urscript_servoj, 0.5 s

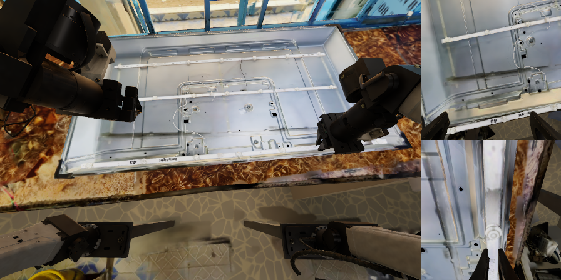R joints 0 86 60 -66 0 83, 240 -312 87, -2 0 -100, -99 -11 2, 13. L joints -29 79 82 -72 -9 -22, 272 190 225, 38 -3 -92, -9 -100 -1, 92. Camera 61 -12 552, 38 0 -92, 1 -100 0
servoj([-0.0076, 1.4935, 1.0472, -1.1511, 0.0004, 1.4556]) # right
rq_move(219) # right
servoj([-0.5067, 1.3747, 1.4303, -1.2620, -0.1658, -0.3824]) # left
rq_move(3) # left

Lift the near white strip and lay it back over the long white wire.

servoj([0.0156, 1.7474, 1.2036, -1.0341, 0.0002, 1.4795]) # right
rq_move(255) # right
rq_move(0) # left
